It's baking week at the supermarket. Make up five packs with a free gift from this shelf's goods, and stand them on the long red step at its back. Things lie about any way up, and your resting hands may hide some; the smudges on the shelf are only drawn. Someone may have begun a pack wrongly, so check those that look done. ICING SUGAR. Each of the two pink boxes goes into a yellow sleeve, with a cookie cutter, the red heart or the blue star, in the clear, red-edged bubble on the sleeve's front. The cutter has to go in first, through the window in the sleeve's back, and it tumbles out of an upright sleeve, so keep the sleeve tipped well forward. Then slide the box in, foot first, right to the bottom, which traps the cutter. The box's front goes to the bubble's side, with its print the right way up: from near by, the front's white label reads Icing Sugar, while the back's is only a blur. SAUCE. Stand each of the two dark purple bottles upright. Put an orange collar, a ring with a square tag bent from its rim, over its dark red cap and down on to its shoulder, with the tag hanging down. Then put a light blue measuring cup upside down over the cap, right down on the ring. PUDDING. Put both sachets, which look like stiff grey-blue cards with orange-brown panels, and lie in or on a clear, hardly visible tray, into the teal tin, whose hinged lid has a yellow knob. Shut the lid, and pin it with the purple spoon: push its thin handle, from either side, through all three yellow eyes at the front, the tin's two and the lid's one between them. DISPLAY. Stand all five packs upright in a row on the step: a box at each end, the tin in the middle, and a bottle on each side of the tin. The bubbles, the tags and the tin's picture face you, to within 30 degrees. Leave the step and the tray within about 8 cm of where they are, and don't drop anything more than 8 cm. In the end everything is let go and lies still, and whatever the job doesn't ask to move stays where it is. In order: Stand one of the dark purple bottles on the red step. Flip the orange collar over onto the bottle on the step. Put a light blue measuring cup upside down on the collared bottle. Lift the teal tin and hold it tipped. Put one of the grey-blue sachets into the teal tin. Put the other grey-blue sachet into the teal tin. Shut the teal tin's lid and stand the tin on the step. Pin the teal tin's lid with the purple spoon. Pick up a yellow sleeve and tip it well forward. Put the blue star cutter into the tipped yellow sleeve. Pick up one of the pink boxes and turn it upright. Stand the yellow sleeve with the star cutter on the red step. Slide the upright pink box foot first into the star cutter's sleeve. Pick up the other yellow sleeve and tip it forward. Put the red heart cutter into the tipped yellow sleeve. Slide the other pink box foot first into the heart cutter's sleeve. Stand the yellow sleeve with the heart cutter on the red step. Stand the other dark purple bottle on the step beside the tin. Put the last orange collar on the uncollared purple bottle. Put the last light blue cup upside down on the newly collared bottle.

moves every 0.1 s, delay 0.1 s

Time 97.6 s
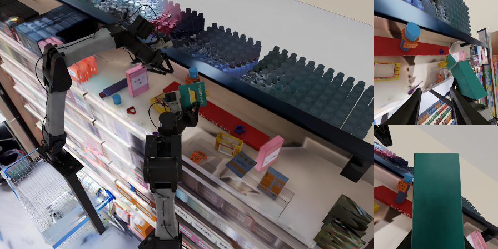C549 R510698443545492589571442459036 L486688470573568487553433449061

R486499498498471477490 L509485462470496498506
R485499497498470477490 L508485463470496498500
R484502496498470477490 L508486462470497499500
R484502495499471478490 L506488463471497499500
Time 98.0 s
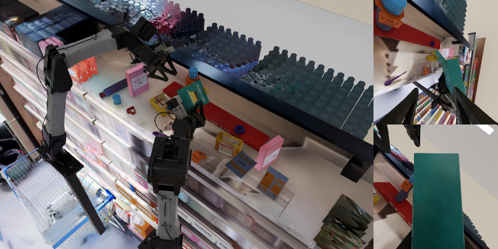C549 R511696442527487595566430471036 L488685461574562474554422469064

R481503497499476483490 L503491471478498500500
R482506496499478485490 L503495474482498501500
R484506495499479486490 L504493477487498499500
R489507494499481487490 L505495478489499499500
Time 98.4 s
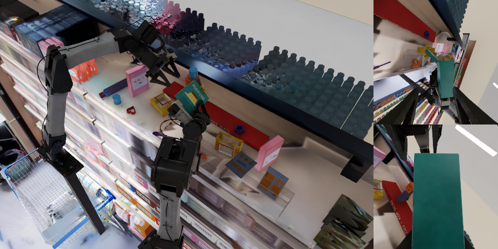C549 R511695441509483598559422481036 L492686455575556465555418486064

R488509495498484489490 L501494480491499500500
R487509496499487492490 L501491485495500499500
R488509497499490494490 L501493488
R492509497499492496490 L502493489500501497500
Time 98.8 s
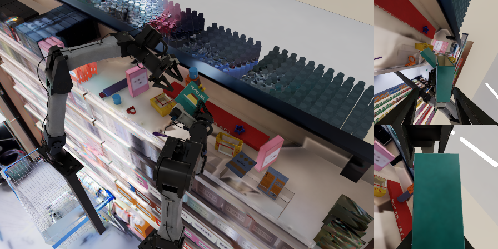C549 R510694440500483598555417486036 L494687452575555463556418492064

R495510498499493497490 L503495490501501497500
R496510498499493497490 L503498490
R495510498499494497490 L502498491
R494511499498494497490 L500498493
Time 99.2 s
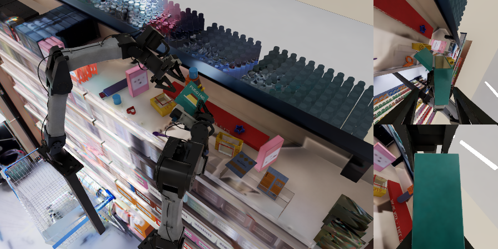C549 R511694439498482598554417486036 L496686450576553462554416490064

R493511499498494498490 L498500495
R494511499498494498490 L497500497
R494511499498495498490 L497500497
R495511499498495499490 L497499496
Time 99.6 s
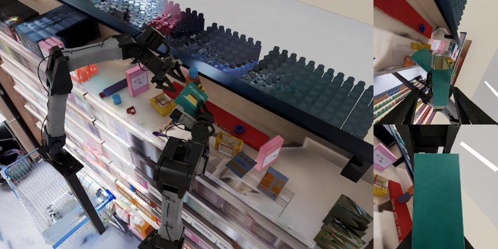C549 R510694439496482598552416487036 L496686450576553462554416491064

R495511500498496500490 L497499497
R498512501498498500490 L498497497
R499510501 L498494497
R500505500 L498494498
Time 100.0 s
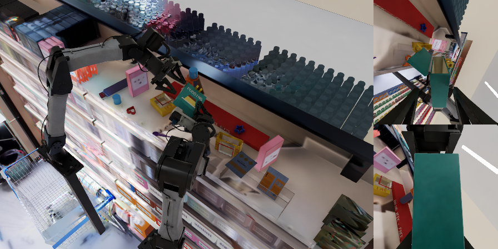C549 R509697439492484598552415490036 L496687449575554462555417491064

L498494499
L499495500
L500497500
hold
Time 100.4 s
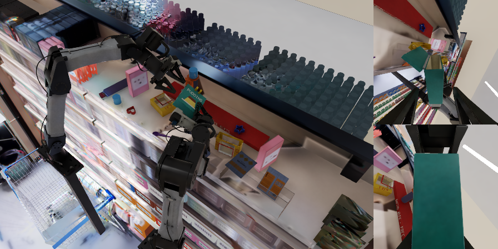C549 R509697439492484598552415490036 L495686449576553462554416490064

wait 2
L501502499
L502504498499499501500
L506509495498498501500
L508513494497498501500
L507514494497498502500
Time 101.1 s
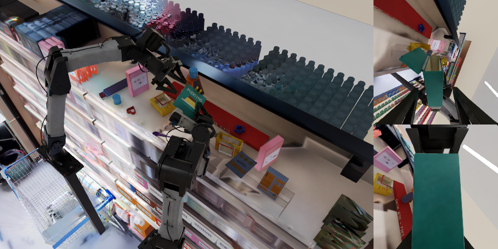C549 R509697439493483598552415490036 L498688448577552463553416491064

L507511495498499502500
L508510497
L508510498
L509512498
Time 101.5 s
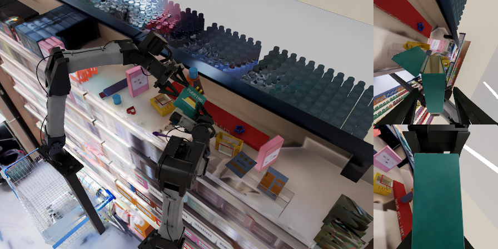C549 R509697439493483598552415489036 L499688446577552463553415492064

L508513500
L509515500499500502500
L511516500
L509517501
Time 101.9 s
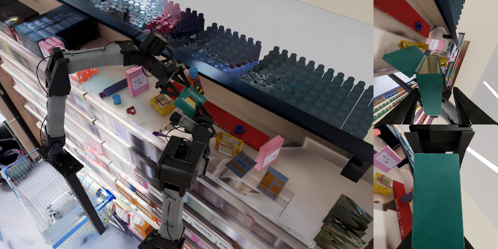C549 R510697439493483598552415489036 L501687445578550463551414491064

L507518501498500503500
L506517503498500503500
L505518503498499503500
L505518503498500503500
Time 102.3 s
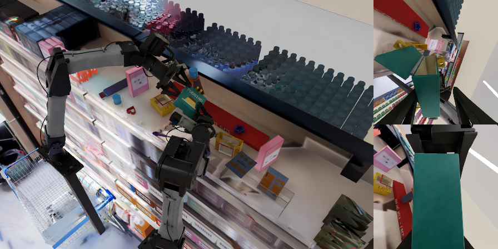C549 R510697439493483598552415489036 L501687445579550463550414491064

L504519503498500504500
L503517502498500504500
L502511501
L500504501
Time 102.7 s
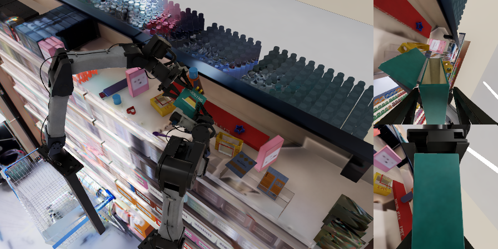C549 R510697439493483598552416489036 L503692445577552463553415492064

hold
hold
L500500500500500500460
L500500500500500500460
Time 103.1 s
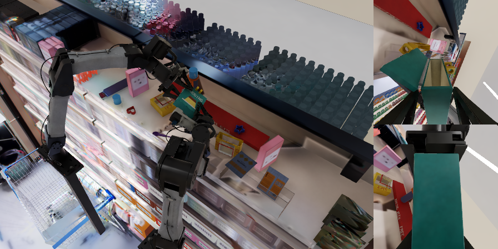C549 R510697439493483598552416489036 L503692445577552463553416492040

L500500500500500500460
L500500500500500500466
L500500500500500500465
L500500500500500500465
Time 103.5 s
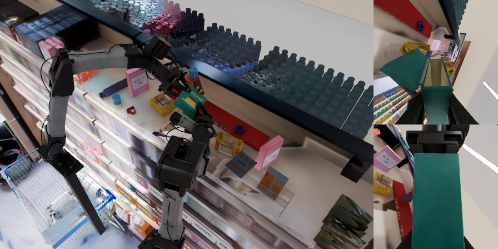C549 R510697439493483598552416489036 L503692445577552463553416492036

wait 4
R500500500500500500529
R500500500500500500529
R500500500500500500525
L500498500
L500497499
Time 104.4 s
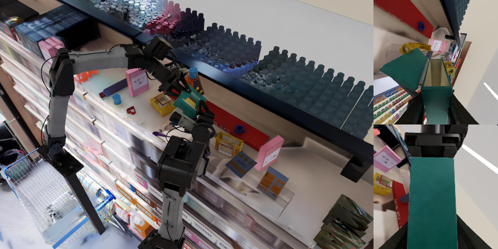C549 R510696439493483598552415489064 L502693445577552463554416493036

L500497499
L500497499
L500497499
L500497499
L500497499
L500497499
L500497499
L500497499
L500497499
L500497499
L500497499
L500497499
L500497500
L500497500
L500498500
R500504488 L500498500
R500507475499499500500 L500498500
R502506463500500501500 L500498500
R505499458
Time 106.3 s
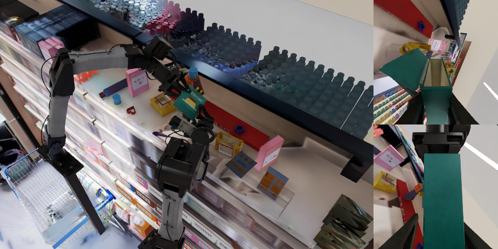C549 R510700431495485599553416490064 L502692445577552462554416493036

R504497466502500501500
R507501475499504506500 L500501501502498500490
R511502481497509511500 L501504502504497500490
R514504484495512516500 L504507504510493498490
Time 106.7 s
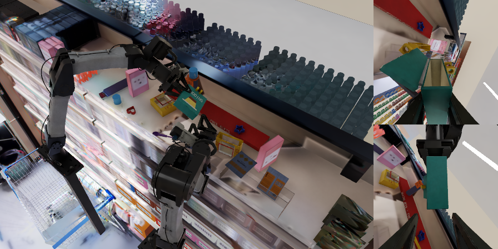C549 R512701422499488599556418491064 L504693446578551464552415491036

R518505487493515518500 L507508505516490497490
R519507488493517519500 L508504505520487494490
R519506488493518519500 L509498507522486492490
R517507489493517520500 L508497509523485492490
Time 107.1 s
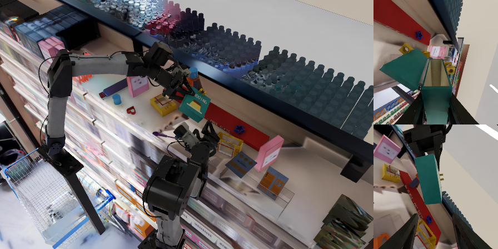C549 R516705419515500599567427490064 L508695445584549477546413481036

R517506489494517520500 L508498512524485492490
R517505490495517520500 L508500513525484493490
R517505491495517519500 L507501514526483493490
R517502492495518519500 L507500514526483492490
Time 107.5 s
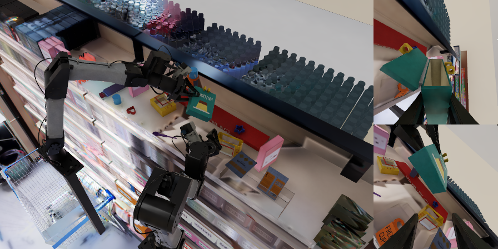C549 R521713414530522593580442488064 L513696445592540498537414465036

R518497495496518518500 L506498515526483492490
R519491497498518517500 L506498516526483492490
R520490497499518517500 L506500516526483493490
R519492497498518517500 L507507515525483494490
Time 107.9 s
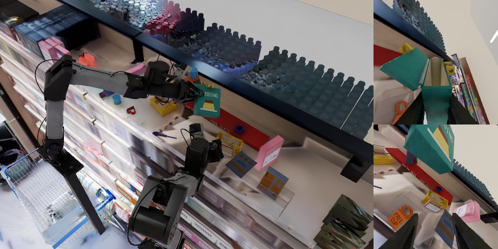C549 R526718410539541582587456480064 L517690446596522516528419449036

R519493497498518517500 L508515515525482496490
R519493498498518516500 L510524515524482498490
R520493498498518516500 L510528514523482499490
R521495497498519516500 L508523513519484499490
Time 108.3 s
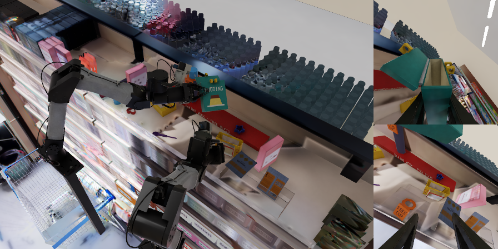C549 R528720407542556571590467472064 L522690447596506529524427436036

R522499497497519517500 L505519511516486499490
R521504497495519517500 L502515510511489501490
R521505498495518517500 L500514508506492502490
R521504498495518516500 L499514507503493503490
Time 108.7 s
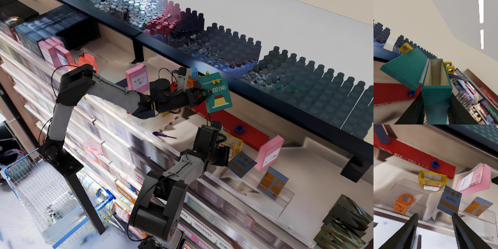C549 R534724403541573554589481458064 L523691448593497536525434429036

R520504498495518516500 L499513506502494503490
R519505499495518517528 L499514506502495503490
R519505500495518517528 L499514505501495503490
R518506500495517517513 L499514505501495503490
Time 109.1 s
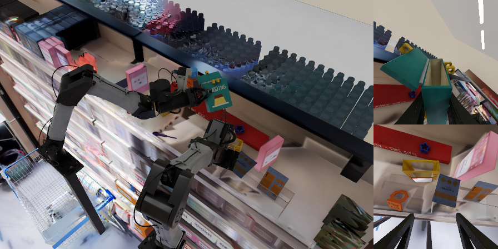C549 R538727399537585538583488446092 L523690448593497537526434429036

R517507500495517517500 L500514504501496504490
R516509499494516517500 L499510503501498503490
R515510498494516517500 L499505502
R513513501496513513500 L499503501
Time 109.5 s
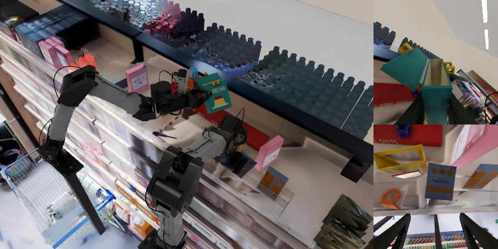C549 R542732395524595520573495432092 L523693449592499540530436429036

R511514505499509508500
R508514506500506506500
R507512506500504505500
R508509507501503503500
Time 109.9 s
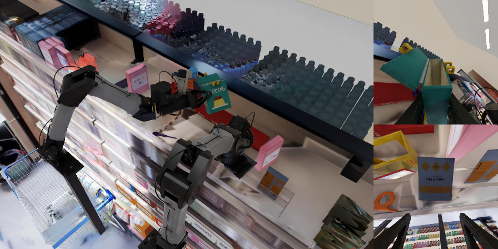C549 R544737395519597516570498429092 L523694449592499540530436429036

R507508508
R507508509
R508509509
R508510508
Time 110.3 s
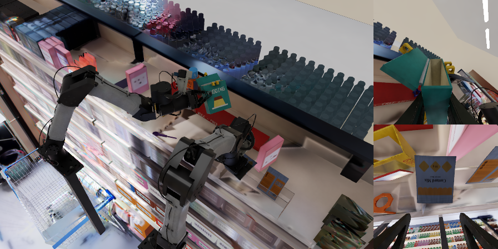C549 R544738396519597516570498428092 L523694449592499540530436429036

R507508507
R506507505
R505505505
R505504505
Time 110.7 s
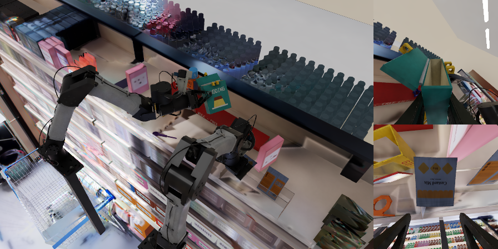C549 R545739396519597516570498428092 L523694449592499540530436429036

R505504505
R505504505
R504503504
R503500504
R503497504
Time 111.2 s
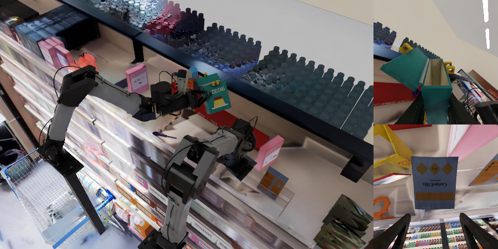C549 R545741396518597516569499428092 L523694449592499540530436429036

R502497503
R501499501
hold
hold
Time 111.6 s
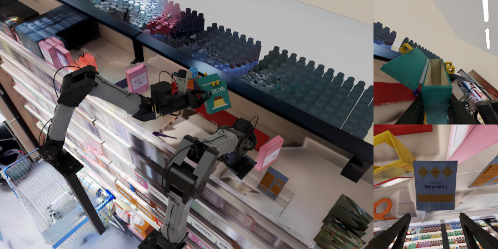C549 R546740397519597517569500427092 L523694449592499540530436429036

R500502500
R500503500
R501507500
R501510501500499501500
R500510499
R499511498
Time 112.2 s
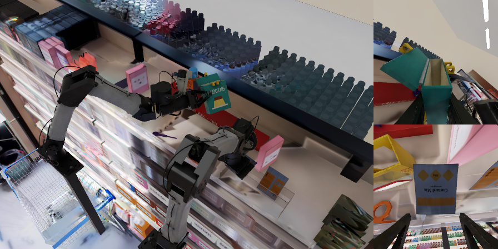C549 R547742399519597518568501427092 L523694449592499540530436429036

R498511498
R498512497
R497513496498499502500
R497514496497499502500
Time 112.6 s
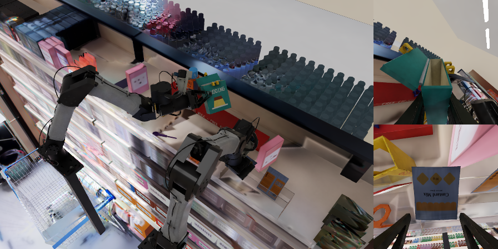C549 R548744400519596519568501427092 L523694449592499540530436429036

R497514496
R497511496
R497507496
R497505496
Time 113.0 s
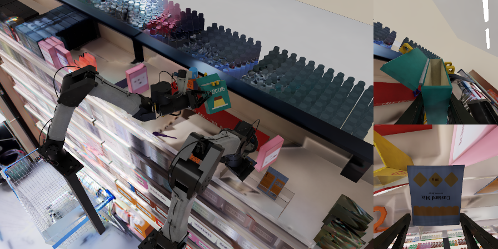C549 R548746400518597518568501427092 L523694449592499540530436429036

R497504496
R497504496
R497504496
R497504496
R497504496
R497504496499499500495
R498502498500500500495
R499500499500500500491
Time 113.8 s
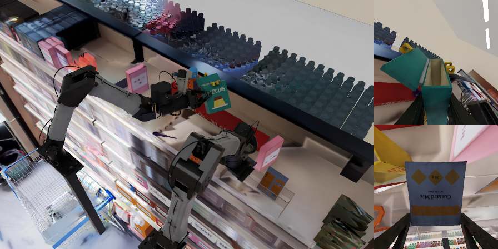C549 R547748398517597517569500428088 L523694449592499540530436429036

R501498501501500499491
R501498501501500499491
R502498500500500499491
R501498500500501499495
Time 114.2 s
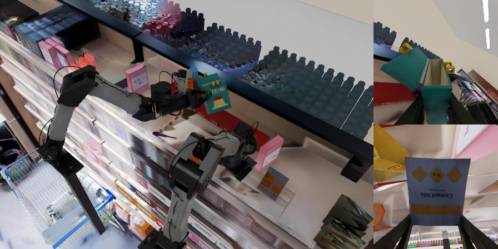C549 R547748399516597518569502428079 L523694449592499540530436429036

R502498500500501499491
R502498499500501499495
R501498500500501499495
R501498500500501499495
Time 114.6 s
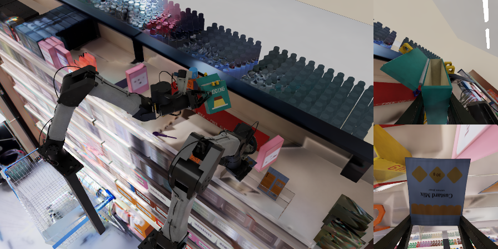C549 R547748399516597518569502428079 L523694449592499540530436429036

R502498500500501499506
R501498499
R502498500
R501498500
R501498500
R501498500
R501499500
hold
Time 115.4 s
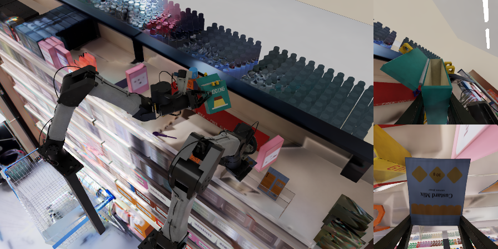C549 R547748399516597517569501428079 L523694449592499540530436429036

hold
hold
hold
hold
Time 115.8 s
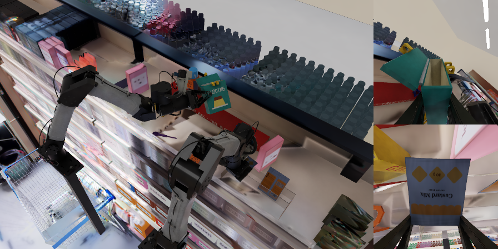C549 R547748399517597517569501427079 L523694449592499540530436429036

R500498501
R500496501
R501482501
R501467500502499499500
R502453502503500499500
R505444506506500498500
R505454509506499498500
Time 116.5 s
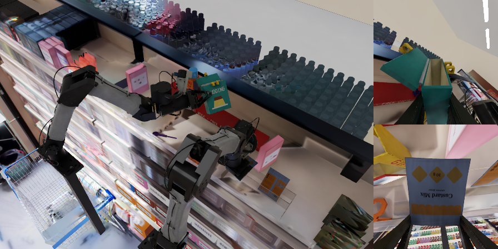C549 R547736396518597515568499427079 L523694449592499540530436429036

R497460502507502502500
R488463494506504505500
R488467494507504505500
R483467495511507507500
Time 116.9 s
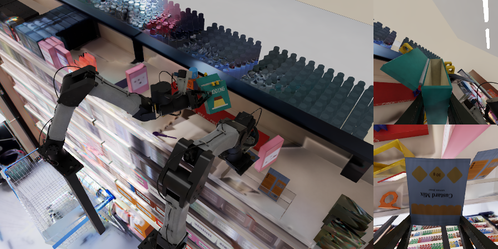C549 R544727393518597516565500424079 L523694449592499540530436429036

R475471491513509510500
R468476487513510513500
R464477485513512517500
R463477487513514520500
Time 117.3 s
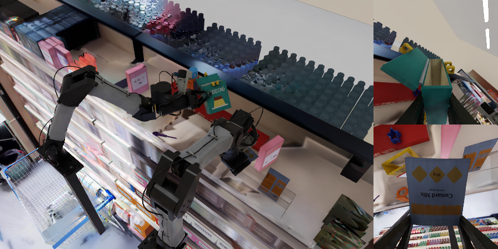C549 R538718388515596524558512419079 L523694449592499540530436429036

R466475493514516522500
R468474498515516523500
R472474503514516524500
R475471507514516525500
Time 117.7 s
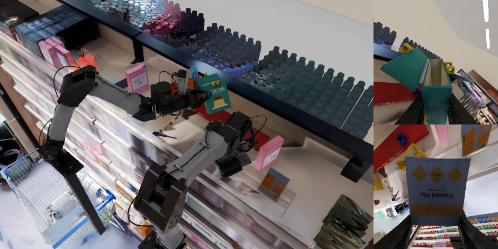C549 R529710383501594533536530412079 L523694449592499540530436429036

R478466512515516525500
R481461516516515523500
R482459517516515524500
R482460517515515525500
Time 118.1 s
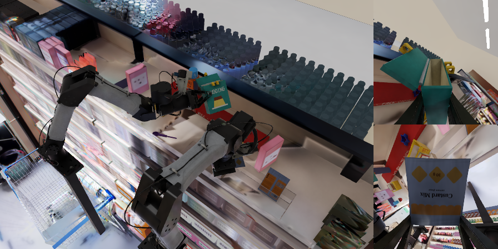C549 R525702385490590543513544411079 L523694449592499540530436429036

R482460516514514526500
R482460516514513526500
R483460516513513527500
R483460516512512528500
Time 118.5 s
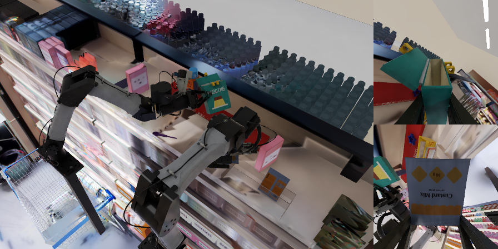C549 R521692387480582554489552416079 L523694449592499540530436429036

R483460516511512529500
R484461517510511529500
R484463517509510531500
R485463517509510531500
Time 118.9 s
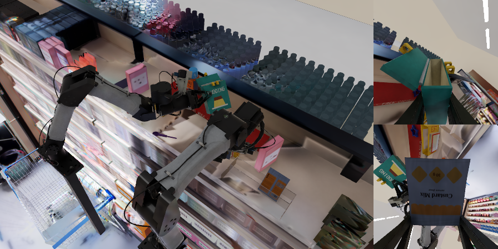C549 R517682390470572562465552422079 L523694449592499540530436429036

R485462517508509532500 L500501500501498501490
R485461516507509533500 L499502500503497501490
R487461518507507533500 L501505490509493503490
R488461520506507534500 L502508479516489504490
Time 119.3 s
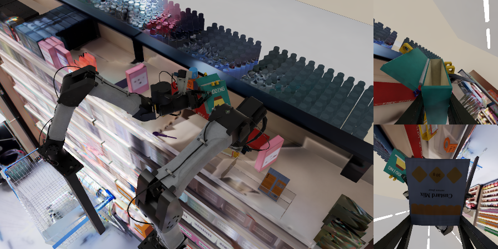C549 R514674393461562568447545428079 L523694449591499542532437429036

R492461524505505534500 L505512467521487506490
R495461526504505535500 L506518463524486509490
R501463533504503534500 L506516467525484509490
R505465537503502533500 L505509471525484507490
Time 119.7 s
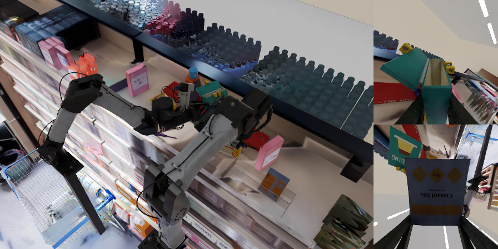C549 R515665400453549573430530435079 L525699435587494548541455421036

R504471531503500527500 L504499482520486504490
R506478532503499524500 L505497482519487504490
R509481534504498521500 L506496480519487503490
R509484532504497518500 L506498480518488504490
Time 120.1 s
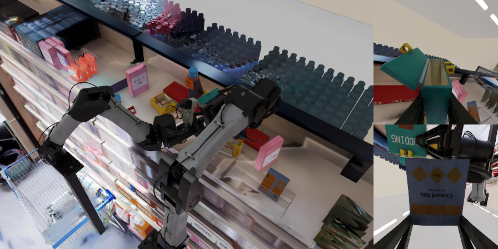C549 R520659410448539576423516438079 L526700427581485556551471419036

R506498523503496514500 L506503477517489505490
R502504514504496510500 L505501478516490504490
R500507509505496507500 L505500481514491504490
R499510506503496507500 L505500484512493504490
